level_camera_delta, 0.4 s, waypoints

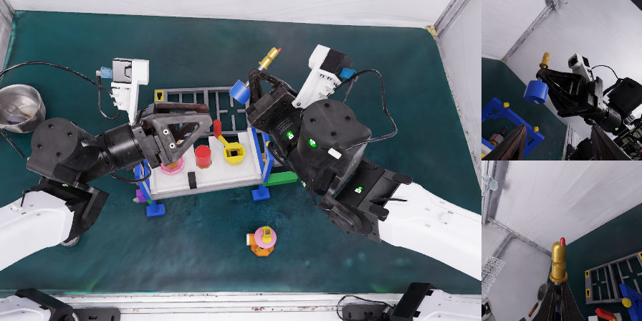R 46 431 355, -42 9 90, 57 80 19, 7. L -37 443 290, 92 -18 35, 14 -68 -72, 61. Camera 724, 4 90 44, 100 -5 0

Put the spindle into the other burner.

R493484477503492514493 L500500500500500500501
